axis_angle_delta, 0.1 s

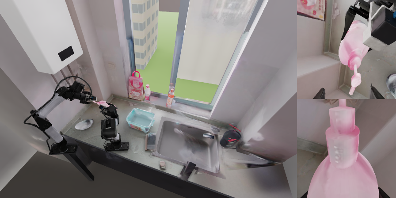R 318 -105 210, 77 63 -5, 53 -61 59, 70. L 271 -36 344, 45 -45 -77, -80 19 -57, 50. Camera -594 -474 1165, 72 -4 -70, -5 -100 0

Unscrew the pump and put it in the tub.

right position: 0.2 0.0 0.9; rotation: 0.25 -0.97 0.00 1.3; gripper: 3.0
left position: 1.2 -1.2 -4.3; rotation: 0.73 0.54 0.42 3.5; gripper: 5.0
